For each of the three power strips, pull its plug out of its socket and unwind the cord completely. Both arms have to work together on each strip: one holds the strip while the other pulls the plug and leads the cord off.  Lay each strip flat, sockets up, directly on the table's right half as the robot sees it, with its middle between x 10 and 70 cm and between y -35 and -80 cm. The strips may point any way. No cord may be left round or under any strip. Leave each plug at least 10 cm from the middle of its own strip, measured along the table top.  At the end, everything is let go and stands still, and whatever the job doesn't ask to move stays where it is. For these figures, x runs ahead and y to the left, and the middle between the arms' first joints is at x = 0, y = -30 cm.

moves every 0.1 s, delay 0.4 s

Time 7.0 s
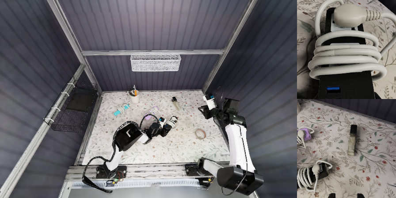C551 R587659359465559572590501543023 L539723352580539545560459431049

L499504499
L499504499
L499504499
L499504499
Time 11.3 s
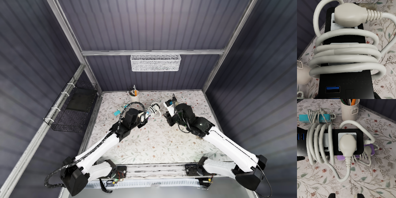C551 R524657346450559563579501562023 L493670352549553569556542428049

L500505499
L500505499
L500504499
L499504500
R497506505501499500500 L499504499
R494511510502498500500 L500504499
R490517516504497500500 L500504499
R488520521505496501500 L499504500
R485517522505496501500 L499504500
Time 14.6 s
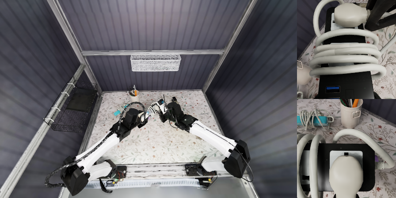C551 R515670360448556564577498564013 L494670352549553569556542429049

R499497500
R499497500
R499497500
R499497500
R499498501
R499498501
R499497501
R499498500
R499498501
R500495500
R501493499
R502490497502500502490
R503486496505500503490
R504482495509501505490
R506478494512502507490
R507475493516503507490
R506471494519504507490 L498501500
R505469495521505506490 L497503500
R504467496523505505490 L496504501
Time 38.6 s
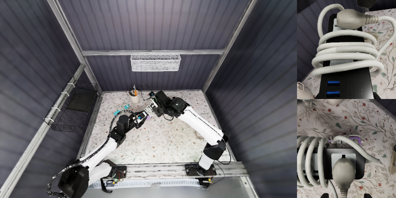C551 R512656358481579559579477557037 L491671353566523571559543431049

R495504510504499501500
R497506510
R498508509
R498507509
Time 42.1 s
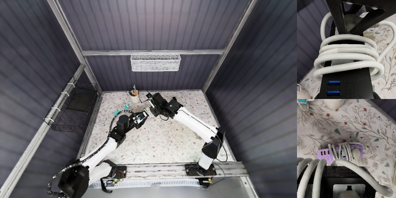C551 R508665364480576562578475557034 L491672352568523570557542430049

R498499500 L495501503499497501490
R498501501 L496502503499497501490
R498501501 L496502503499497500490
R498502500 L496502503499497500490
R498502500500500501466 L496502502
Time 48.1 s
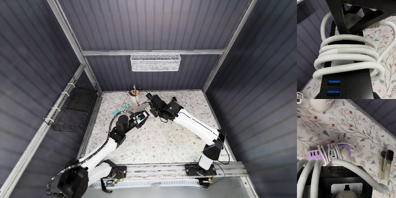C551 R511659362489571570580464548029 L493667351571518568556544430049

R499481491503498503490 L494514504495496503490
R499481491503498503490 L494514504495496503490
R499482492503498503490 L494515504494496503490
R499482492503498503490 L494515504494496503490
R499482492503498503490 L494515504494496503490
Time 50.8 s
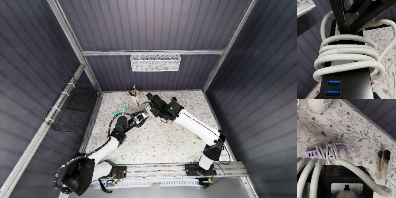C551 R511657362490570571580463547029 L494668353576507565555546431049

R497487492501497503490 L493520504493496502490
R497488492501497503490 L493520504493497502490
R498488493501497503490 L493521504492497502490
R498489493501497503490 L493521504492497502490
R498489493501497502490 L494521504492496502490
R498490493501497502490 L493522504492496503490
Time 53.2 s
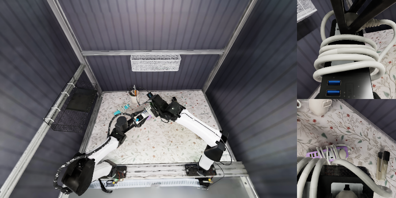C551 R511655361489569572580464547029 L494666352576504564555547431049

R497495495 L499504501
R497491492501497501490 L499504501
R497488490501497502490 L499504501
R498483487503497502490 L499504501
R498480485504497502490 L499504501
R498477483507498501490 L498506502497499501490
R497476482509499500490 L498509502496498502490
R497477482510499500490 L497513504495497502490
R497478482510498501490 L496517505493496503490
R498482485507496503490 L497517505493497503490
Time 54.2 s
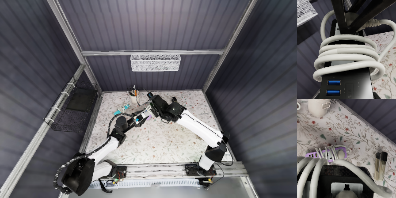C551 R512653360489567574581462546029 L494664352577501563555548432049

R499487491504495505490 L497516504495497504490
R505486502504498506490 L500515502496499504490
R508483505504499507490 L500511500498500504490
R509482505506502504490 L500510500498500504490
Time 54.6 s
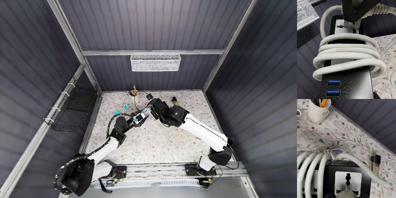C551 R510647353487561578579459545029 L494663352577500564557547432049

R510481505508505501490 L500509500498500503490
R511482506508505500490 L500508500499500503490
R511482507508505500490 L500507500
R512483508508506500490 L500506500
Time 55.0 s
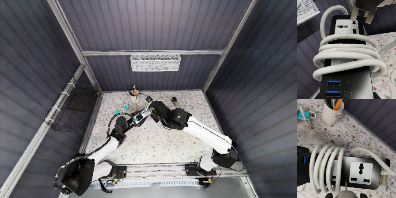C551 R508647350479562576578464551029 L494665353576502565557546432049

R512483508508506500490 L500505500
R512483508508506501490 L500504500
R512483509508506501490 L500504500
R512483509507505501490 L500503500
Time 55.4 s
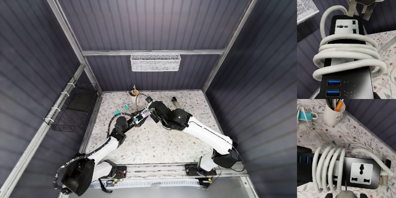C551 R508646349478562576578464552029 L494665353576503565557547432049

R511485507506505501490 L500503500
R510487506505504501490 L500503500
R508489506504504501490 L500503500
R506492506503503500490 L500505500
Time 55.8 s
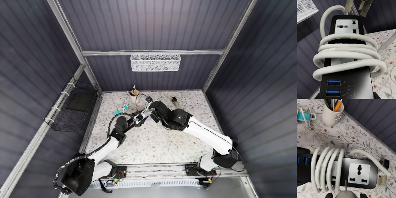C551 R508646350479561577578463551029 L494666353576503565556547432049

R504495504502502500490 L500507500
R503496503 L500507500
R502496502 L500507500
R502497502 L500508499497500501490
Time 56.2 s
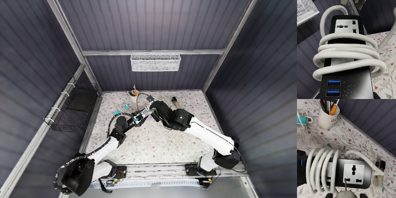C551 R509643350480558579579462548028 L494665353576502565556548433049

R501497501 L500508500497500501490
R501497501 L500508499497500501490
R501497501 L500508499497500501490
L499508499497500501490
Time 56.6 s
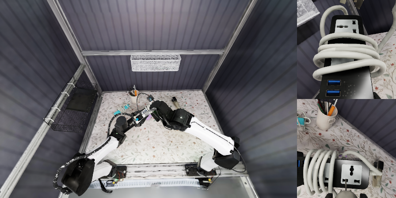C551 R510643351481557580579461547028 L494664353576502565556548433049

L499509499497500501490
L499510499496500501490
L499510499496500501490
L499510499496500501490
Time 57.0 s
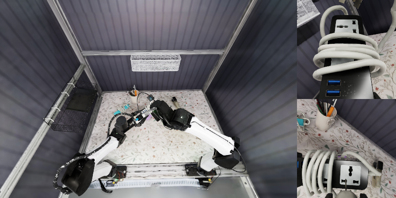C551 R510642351481557580580461547028 L494664353576502565556548433049

L499510499496500501490
R502506498500497504490 L493506498497494506490
R503512497500493509490 L487502496497487510490
R501519499500487517490 L477496494498476517490
R495523502500481523490 L467490494499467522490
R485528510500476528490 L455486496500458526490
R477532515500472530490 L445483497501451530490
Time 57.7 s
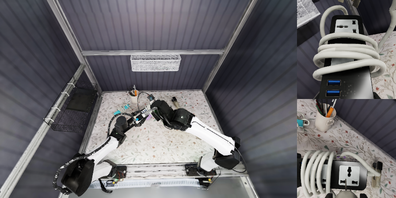C551 R511642351480556581580462546028 L494664352575503566557549434049

R473535516500472528490 L442481498503453525490
R473535514501472525490 L440477498506457520490
R478533510501478517490 L447474499510470505490
R486532509500484511490 L455470499513482493490
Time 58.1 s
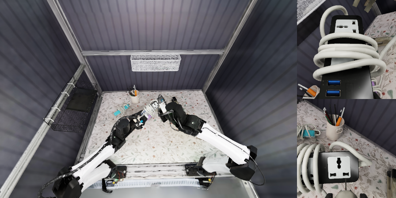C551 R516647352459547578581480555028 L491660348556517581559561446049

R493534510499491505490 L465468499514494482490
R498543514496495500490 L474469498514504475490
R503551518494499496490 L485470496511515472490
R506556521493502494490 L493468494509522470490
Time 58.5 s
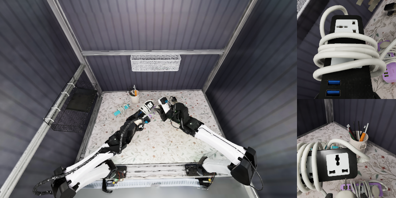C551 R511653356433532567570498571028 L484660347531525592556573461049

R508556521492503493490 L500464490507529470490
R508556522492503493490 L507460485507534471490
R509554523492503492490 L513457480506539474490
R508554523492503492490 L519455476506543477490
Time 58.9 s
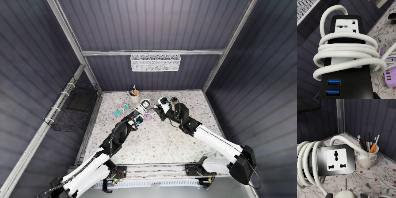C551 R508652356425523562563501577028 L477660347539519590565564459049

R507551522492503492490 L523456473505546482490
R504547521492502493490 L526452468507549486490
R502540520493501493490 L527446464509551491490
R499533520493500494490 L528445460511552494490
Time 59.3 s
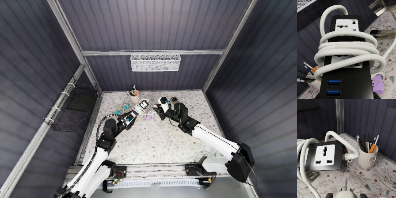C551 R508654359425523562564501577028 L473662349560517579567544440049

R494528517494498495490 L527452456512552500490
R488526513493495497490 L527461453511551504490
R482523509492492498490 L526468450511549506490
R479518508492490499490 L524474449510546506490
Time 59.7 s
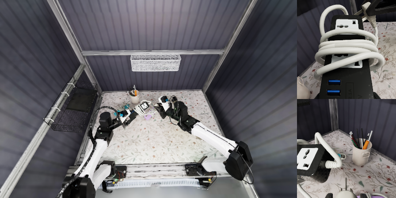C551 R511656364429525565567499574028 L472663350579518558553528420049

R478513508493490500490 L522478450510540505490
R478510507493489500490 L521477453511535504490
R478510505493489500490 L520476461514527505490
R479508504492489500490 L520475469516522506490
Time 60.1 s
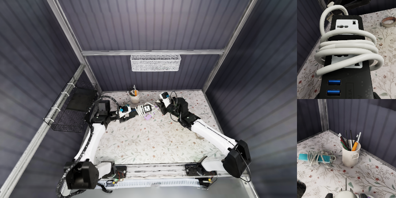C551 R513652369433527570571497570028 L474660349588534532520534408049

R480508501493490501490 L518476478518516507490
R481506499493490501490 L517478486519511508490
R482505497494491502490 L516480491520506508490
R481501495495491503490 L516477493521502508490
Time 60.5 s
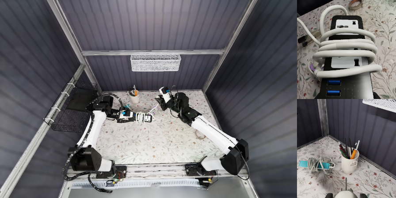C551 R512644371432525569571497571028 L474663341584554510486539409049

R481500492496491504490 L517473497523499507490
R481498489497491505490 L518475499522496506490
R481497486498491505490 L518478502520493504490
R481495485499491506490 L519480504519491503490
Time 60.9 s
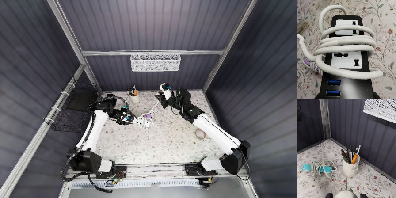C551 R512636371431524568570497571028 L474667338569572511468544416049

R481496486499492506490 L519478506519488501490
R482498488499492506490 L520476508519486499490
R483502491498493506490 L519474508518483496490
R485503493498493505490 L519474509517481493490
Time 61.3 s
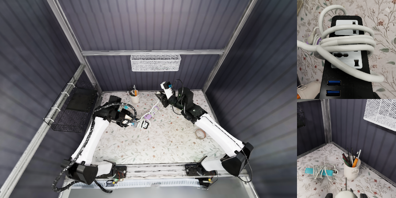C551 R512630368430522568570497572028 L472668338548583527460548422049

R488506494498494505490 L519475508517479490490
R491509495497495504490 L518476508518477488490
R498515495497496503490 L517475508519473484490
R505520497496498502490 L514476508520470482490
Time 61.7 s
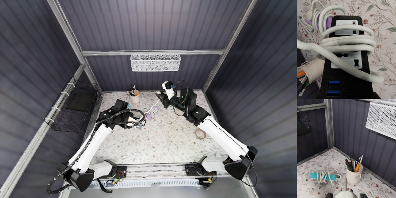C551 R512625364429517569569497572028 L471669340527585544462552423049

R501522500496498501490 L513478505516478481490
R496520504496497502490 L513480503512486481490
R491518507497496502490 L511482500508493483490
R490518508497496502490 L513485496505498484490
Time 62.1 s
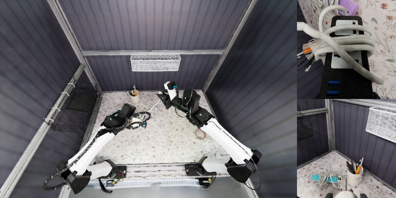C551 R514622360429515569570498572028 L472668343510578561476562425049

R490516508497496502490 L515487494503501485490
R490515507497496502490 L516488493503502486490
R489513506498495502490 L516489494503503487490
R487511504498495502490 L515491497502504489490
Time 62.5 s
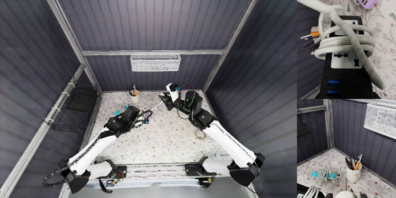C551 R516624359430516570570498571028 L471665346501571570490570429049

R486509502498495501490 L516493500501504491490
R488510501498495500490 L516494502501505492490
R491509498498496500490 L515494502501505493490
R494506497498497500490 L513493502502504494490
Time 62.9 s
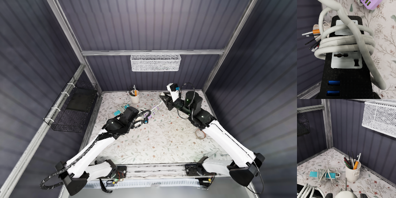C551 R517625360431516570571500570028 L470664345502570572495572430049

R496503497 L509494502502503496490
R498501498 L505495502502502498490
L502496501
L500497501
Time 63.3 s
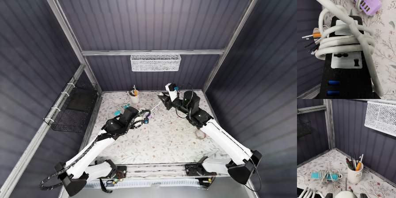C551 R515627362429516569569501572028 L472664344507570571498571430049

L499498500
hold
hold
hold
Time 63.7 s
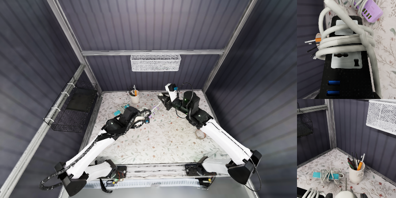C551 R515627361428516568569502572028 L474663345511569572499572431049

hold
hold
hold
R513507498499503498490 L497497503506489496490
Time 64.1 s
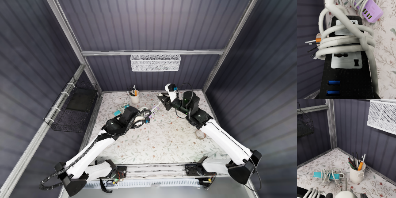C551 R514627361428516567569502573028 L474663345511569572498572431049

R525514495498505497490 L495495506512480493490
R536526491496507495490 L494493508518473486490
R544531488495508494490 L491494510522470482490
R543537490496508494490 L488492511525473477490
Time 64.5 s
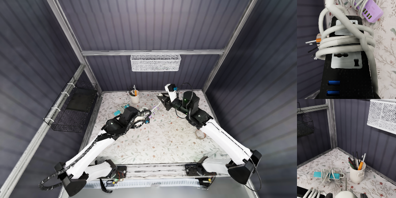C551 R514628361428516567568502573028 L474662345511568572498573432049

R540544493496508494490 L487488512527476474490
R531553500497506494490 L488483510528484469490
R525554506499505495490 L490479510528490466490
R514549513502503497490 L495477507525501462490
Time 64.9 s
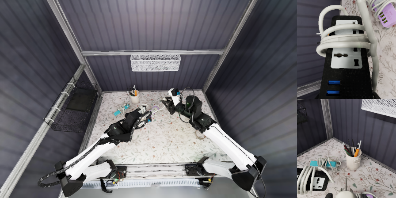C551 R523637358432524570572503569028 L476661345505555583518581445049

R506543517504501499490 L500475506522510459490
R498533524506499500490 L507475503516522458490
R494529528506498500490 L515476499512532459490
R491519530506497500490 L522479494506543463490
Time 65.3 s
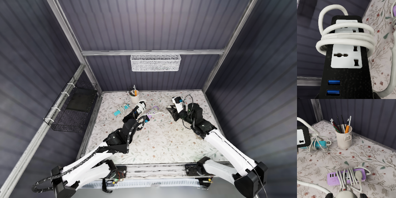C551 R532658358439535571577505563028 L474659346508533594544583467049

R489511530507497501490 L528484488501551467490
R491500532507497501490 L532488482495558474490
R492491535508497502490 L536492476491563480490
R494475540509498502490 L535497472488564490490
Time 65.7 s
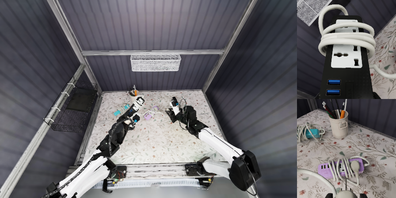C551 R532674364440539570577505563028 L470655348529513595569566470049

R495465542510497503490 L531497468487564497490
R496454542510497503490 L525494465490560505490
R498451541508497502490 L519500463492554512490
R500445536506498502490 L512511465494545519490
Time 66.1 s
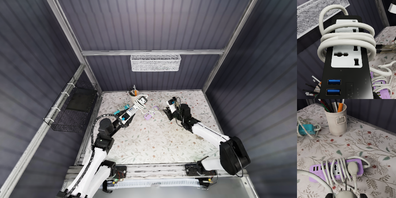C551 R529681373440541569577505564028 L472653348566505575565546440049

R502442532504498501490 L506524466494537524490
R504436521503499502490 L502532468497530530490
R506432513503499502490 L500531469501526536490
R504430500504498504490 L498530471506519540490
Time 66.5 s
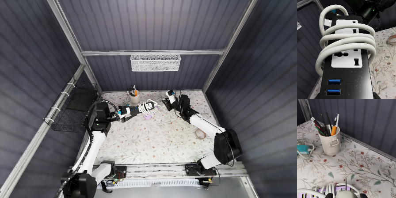C551 R527668387438532571576503565028 L479647345593515534524546414049

R501431492506498506490 L496531471509513542490
R499436481507498509490 L492533476509502540490
R499437472508498510490 L488532486510493537490
R501435461510499511490 L486526495511485534490
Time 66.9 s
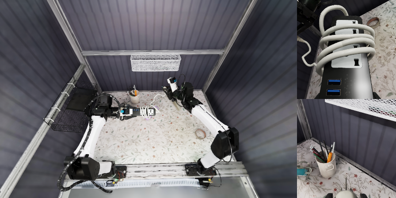C551 R527643395437524574576500565028 L480651344591538518494554416049

R501427453513499512490 L484525502511479531490
R506432451513500511490 L483525510508472527490
R511444454511502510490 L482525515506467525490
R519464463507504507490 L480522517505462519490
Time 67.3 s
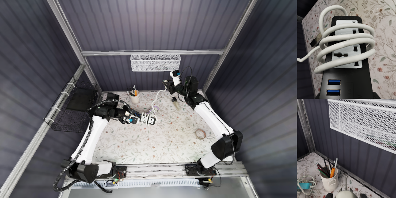C551 R526628393435516574575502566028 L481656338570567524467561428049

R525478470505506505490 L478520517505459515490
R535490476503509502490 L475518515506456509490
R543497476501510501490 L473515515508454505490
R554506477499512499490 L473510515511453498490
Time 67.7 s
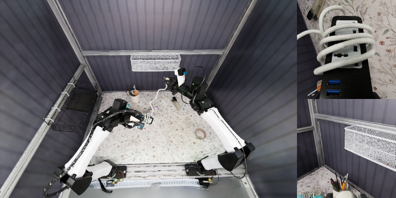C551 R526611378431502573573502569028 L481659339546576547464564432049

R561514478498514498490 L472508515514453494490
R562529479495513495490 L474503514518457488490
R559543482491512493490 L478495514524461482490
R552561488488510491490 L484487512528469475490
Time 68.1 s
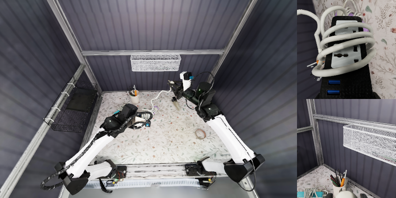C551 R533612371435503576576502565028 L480661342523572565483569430049

R545572492486508490490 L486482512531474471490
R531582497487504490490 L490480511530483467490
R521585502490502491490 L495478510530491464490
R508582510494500493490 L499478508526501462490
